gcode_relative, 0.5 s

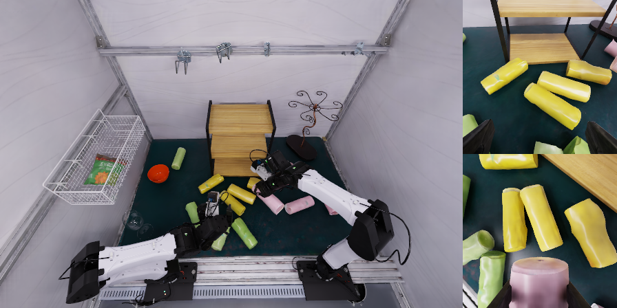R 287 -65 165, 22 43 -88, 63 -75 -20, 45. L 210 113 171, 89 -22 -41, -21 -98 8, 88. Camera -133 60 892, 65 0 -76, -1 -100 -1

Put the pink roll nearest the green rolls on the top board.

T1 G91 G1 X13.6 Y36.2 Z19.4 A4.3 B5.0 C-19.2 S0.0
T2 G91 G1 X-29.3 Y-25.2 Z17.7 A-0.8 B-0.6 C-2.7 S87.7
